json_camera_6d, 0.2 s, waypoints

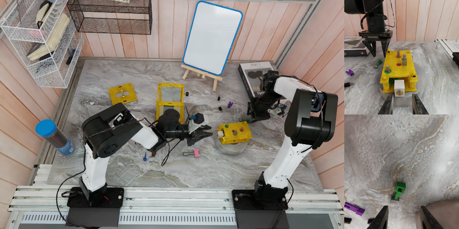R 357 14 940, -17 52 84, 2 85 -52, 37. L 147 66 816, 98 2 21, 10 84 -53, 23. Camera 839, 2 -54 -84
{"right": {"position": [0.357, 0.014, 0.940], "rotation": [0.986, 0.073, 0.149, 0.016, 0.852, -0.523], "gripper": 0.037}, "left": {"position": [0.147, 0.066, 0.816], "rotation": [0.184, -0.535, -0.825, 0.098, 0.845, -0.526], "gripper": 0.023}}

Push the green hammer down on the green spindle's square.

{"right": {"position": [0.362, 0.002, 0.931], "rotation": [0.937, 0.347, -0.035, -0.319, 0.813, -0.487], "gripper": 0.037}, "left": {"position": [0.147, 0.066, 0.816], "rotation": [0.183, -0.534, -0.826, 0.098, 0.845, -0.525], "gripper": 0.024}}
